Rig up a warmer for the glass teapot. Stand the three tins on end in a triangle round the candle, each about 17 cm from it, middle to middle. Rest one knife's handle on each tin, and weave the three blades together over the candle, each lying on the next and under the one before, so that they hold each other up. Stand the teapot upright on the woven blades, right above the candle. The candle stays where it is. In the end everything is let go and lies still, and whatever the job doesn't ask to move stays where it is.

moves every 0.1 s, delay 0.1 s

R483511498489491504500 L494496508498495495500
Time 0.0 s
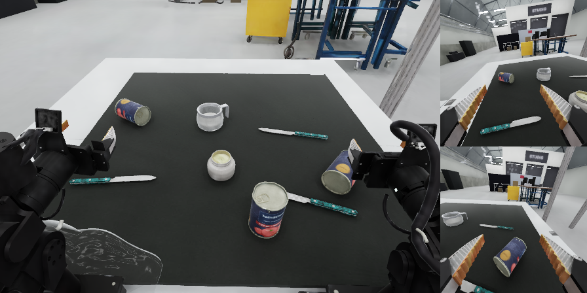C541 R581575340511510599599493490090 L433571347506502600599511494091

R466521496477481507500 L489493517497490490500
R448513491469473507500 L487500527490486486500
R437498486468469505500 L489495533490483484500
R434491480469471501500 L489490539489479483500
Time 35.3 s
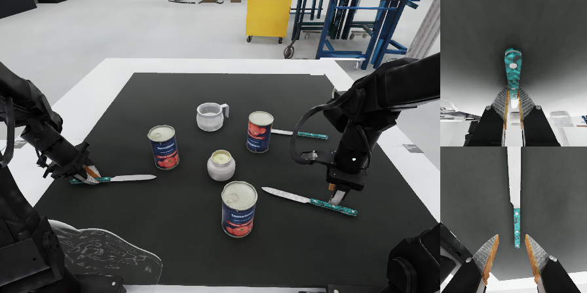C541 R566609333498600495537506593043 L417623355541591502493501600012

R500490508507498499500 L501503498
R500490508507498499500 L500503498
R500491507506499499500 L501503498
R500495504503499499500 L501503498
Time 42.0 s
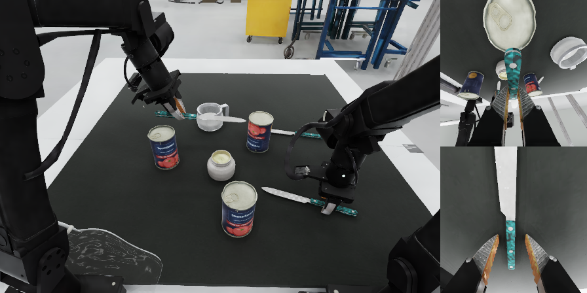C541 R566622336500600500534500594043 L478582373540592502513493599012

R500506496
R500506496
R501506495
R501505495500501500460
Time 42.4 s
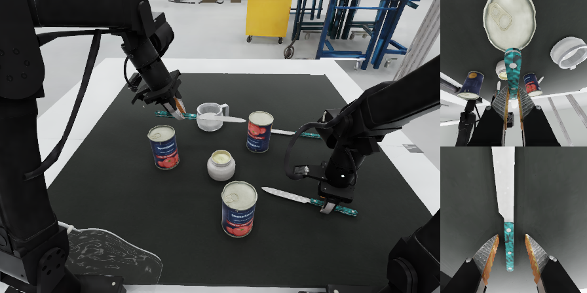C541 R565622336500600501534499594043 L478582373540592502513493599012

R501505495500501500460
R501506495500501500480
R501506495499501500490
R501506495499501500489
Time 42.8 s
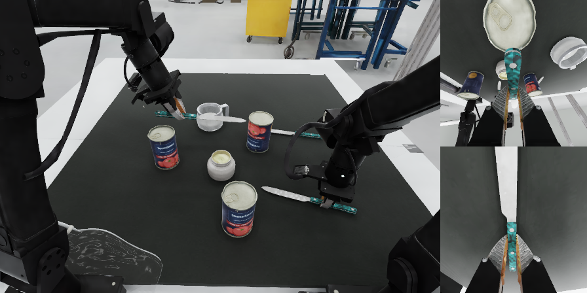C541 R565622336500600501534499594012 L478582373540592502513493599012

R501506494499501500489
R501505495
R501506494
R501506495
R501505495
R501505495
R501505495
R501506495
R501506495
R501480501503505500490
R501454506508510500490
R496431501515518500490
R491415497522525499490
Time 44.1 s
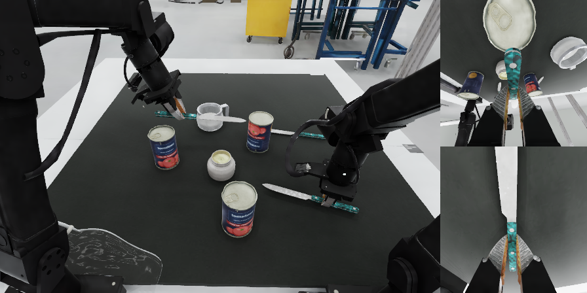C541 R565617337500600505539496592012 L478582373540592502513493599012

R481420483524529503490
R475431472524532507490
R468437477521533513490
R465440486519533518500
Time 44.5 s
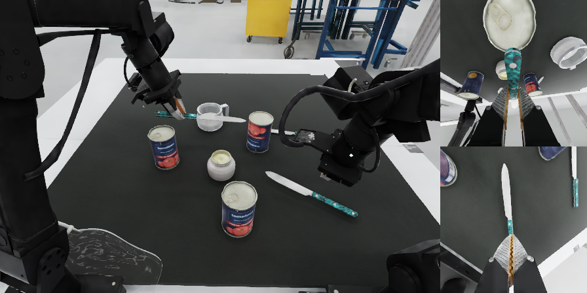C541 R555592333498594533556474579000 L478582373540592502513493599012

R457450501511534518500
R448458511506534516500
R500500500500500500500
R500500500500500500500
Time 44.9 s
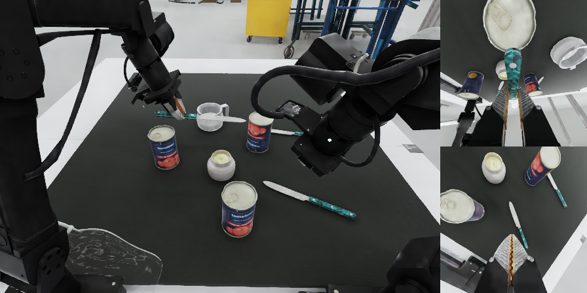C541 R539579331492590542574477563000 L478582373540592502513493599012

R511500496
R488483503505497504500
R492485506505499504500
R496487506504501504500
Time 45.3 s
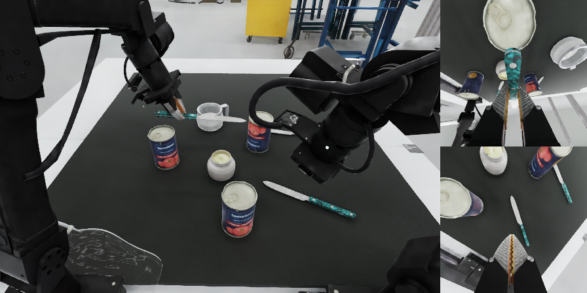C541 R542583329495592539572476565000 L478582373540592502513493599012

R496487506504501504500
R501499508499491500540
R508512509494481496540
R523530512487476492527
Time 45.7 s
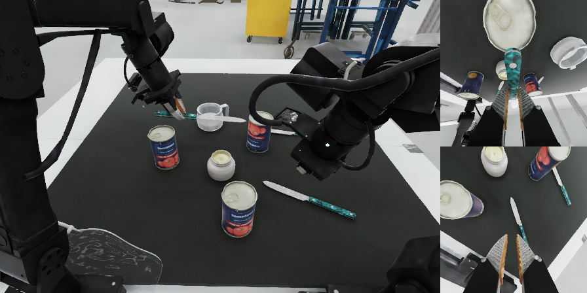C541 R542582330494592538571477567027 L478582373540592502513493599012

R532542513482474490500
R537547512479476493500
R539549510478478496500
R533542508483483500500
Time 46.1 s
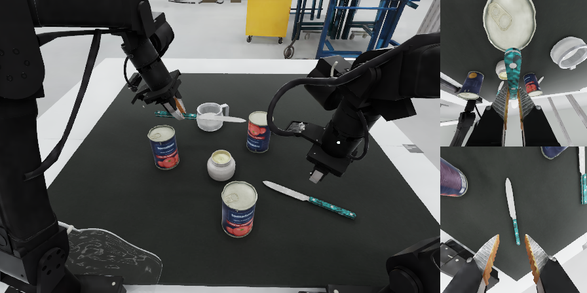C541 R554593335500598518559485580041 L478582373540592502513493599012

R526536507487487502500
R512521504494490503500
R504512501497492502500
R498505499499494502500
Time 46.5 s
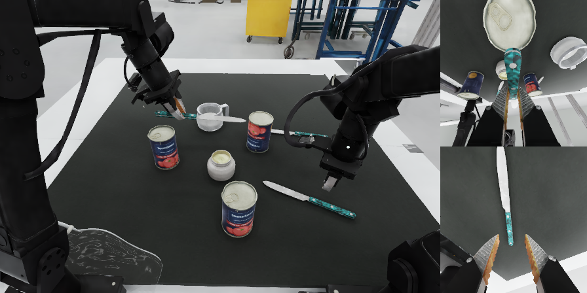C541 R563603338500600505553496585041 L478582373540592502513493599012

R498504497499495502500
R498504497499497502500
R499504497499497502500
R499504496498498502500
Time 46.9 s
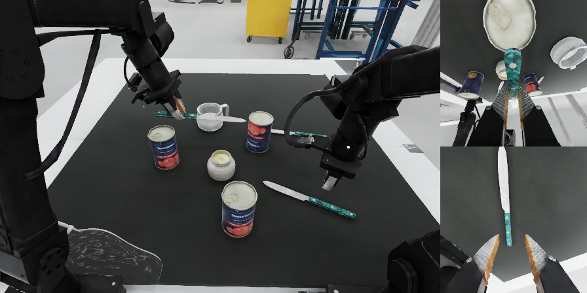C541 R563603339499600506550495587041 L478582373540592502513493599012

R500504495
R501503496
R501503496
R501502498
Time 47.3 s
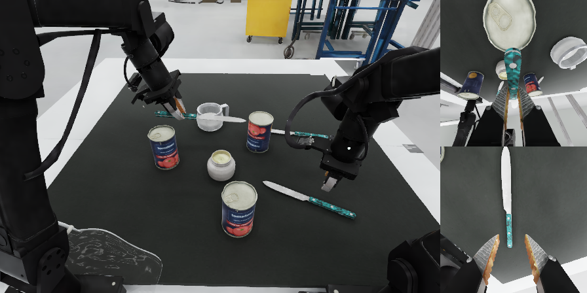C541 R563604338497600505548497588041 L478582373540592502513493599012

R501501498
hold
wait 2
R506518498500500496500
R512536497499500493500
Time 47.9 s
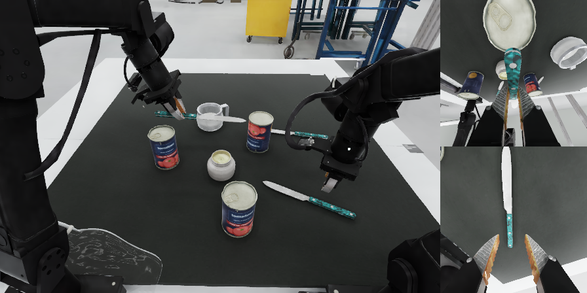C541 R563605338497600504548498588041 L478582373540592502513493599012

R511549494498500493500
R508548497499500495500
R503533505503500498500
R500521512505500500500
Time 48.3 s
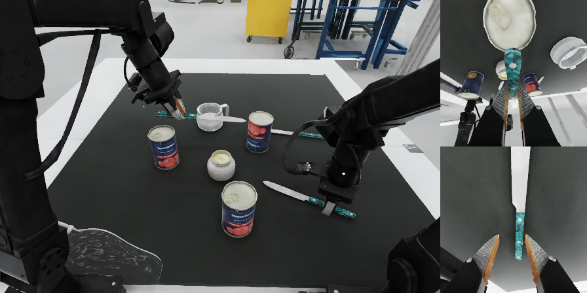C541 R565619331500600495548504587041 L478582373540592502513493599012

R500509514506500500500
R500500500500500500500
R500500500
R500499499
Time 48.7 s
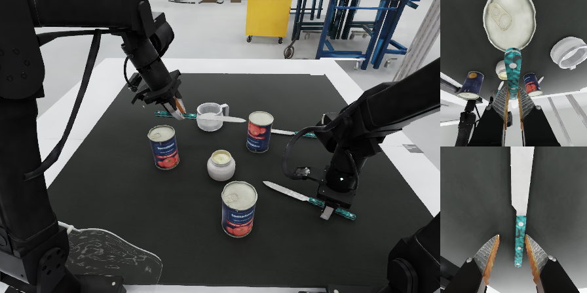C541 R565621331500600495548504587041 L478582373540592502513493599012

R500498500
R500497500
R500496500
R500495500
R500496500
R500487506503500500500
R500478512505500500500
R500481512505500500500
R500486513505500500500
R500491508504500499500
R501492506
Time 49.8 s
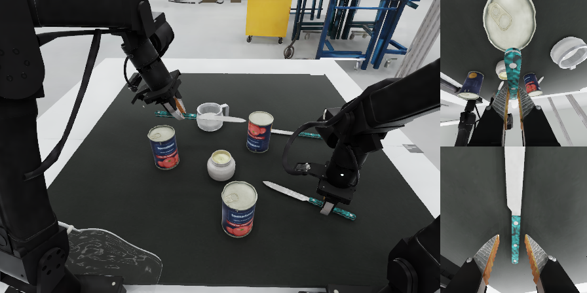C541 R565619333500600498549502587041 L478582373540592502513493599012

R501492506
R501492506
R500492506
R500492506
R501492506
R501493505
R501496504
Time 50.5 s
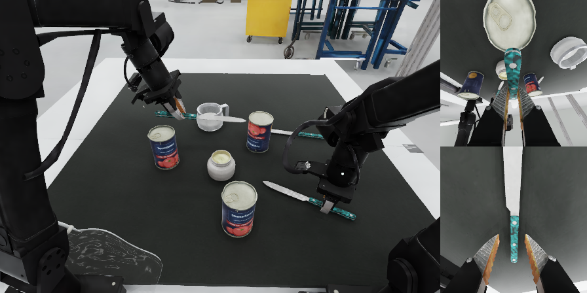C541 R564618334500600500549500587041 L478582373540592502513493599012

R500498501
hold
hold
hold
